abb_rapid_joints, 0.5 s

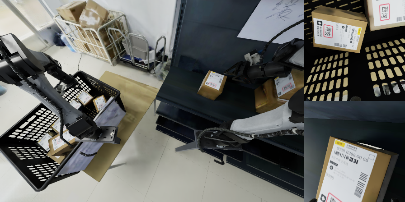R joints -32 85 60 -47 -35 -10, 313 -393 142, 52 35 -78, -15 -86 -49, 70. L joints 41 125 84 -47 8 -95, 317 558 -11, 11 -8 -99, 69 73 1, 0. Camera -84 -4 552, 48 5 -88, 5 -100 -3
T_ROB_R: MoveAbsJ [-32.1,84.8,59.7,-47.0,-35.0,-9.6], vmax, fine, tool0;
T_ROB_R: g_MoveTo 69.9;
T_ROB_L: MoveAbsJ [41.1,125.4,83.8,-47.0,7.9,-95.3], vmax, fine, tool0;
T_ROB_L: g_MoveTo 0.0;

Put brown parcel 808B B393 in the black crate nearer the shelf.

T_ROB_R: MoveAbsJ [-32.4,85.7,59.5,-47.6,-35.0,-9.4], vmax, fine, tool0;
T_ROB_R: g_MoveTo 69.7;
T_ROB_L: MoveAbsJ [40.8,126.9,84.8,-46.2,6.9,-95.9], vmax, fine, tool0;
